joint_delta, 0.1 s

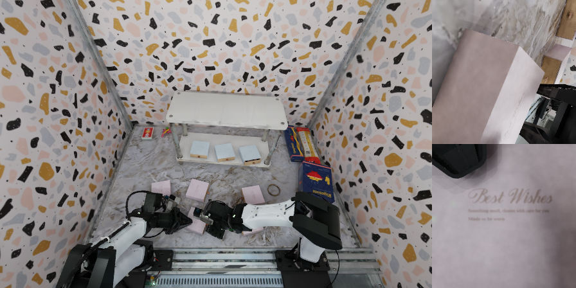R joints 70 102 51 -13 -1 0, 131 58 19, 15 42 -89, 94 -34 -1, 43. L joints -8 60 10 -17 53 -37, 138 147 49, 12 -83 -54, 25 -50 83, 4. Camera -117 52 870, 64 -2 -77, -1 -100 2

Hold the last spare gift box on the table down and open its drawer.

R498511515509503497501 L500498488477441495501
